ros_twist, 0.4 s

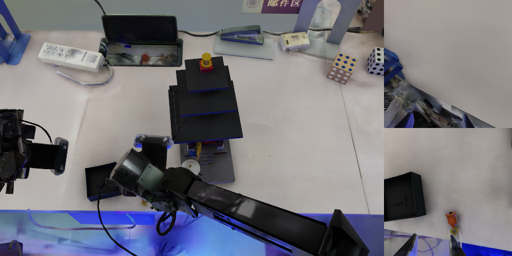R 280 113 126, 46 31 -83, 6 -94 -33, 26. L 343 381 168, 54 31 -78, -84 18 -51, 42. Camera 0 -2 862, 48 1 -88, -1 -100 -1

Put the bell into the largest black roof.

right_twist: {linear: {x: 0.026, y: -0.040, z: 0.052}, angular: {x: 0.64, y: -0.05, z: -0.24}}
right_gripper: {position: 0.027}
left_twist: {linear: {x: -0.008, y: -0.056, z: 0.020}, angular: {x: 0.04, y: 0.07, z: -0.18}}
left_gripper: {position: 0.043}
